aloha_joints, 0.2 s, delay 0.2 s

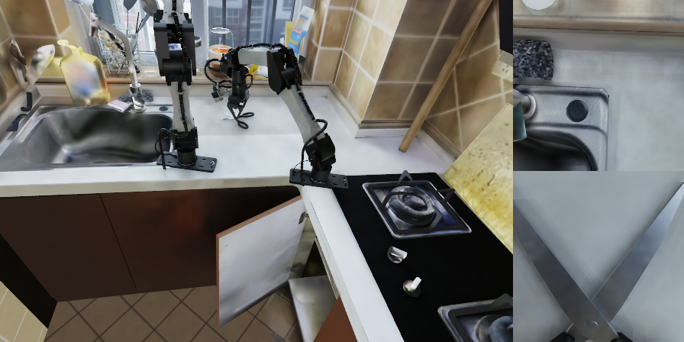R joints 45 142 127 -78 0 -40, 333 102 30, -3 -3 -100, 100 -9 -3, 77. L joints 19 75 96 -72 -5 2, 290 341 325, 56 27 -78, 34 -94 -8, 76. Camera -760 -41 663, 76 3 -65, 11 -99 8
[0.325, 1.311, 1.680, -1.265, -0.082, 0.035, 0.81, 0.781, 2.477, 2.218, -1.357, 0.001, -0.698, 0.82]

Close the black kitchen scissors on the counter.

[0.394, 1.251, 1.659, -1.072, -0.282, -0.118, 0.71, 0.795, 2.481, 2.146, -1.255, -0.002, -0.667, 0.80]
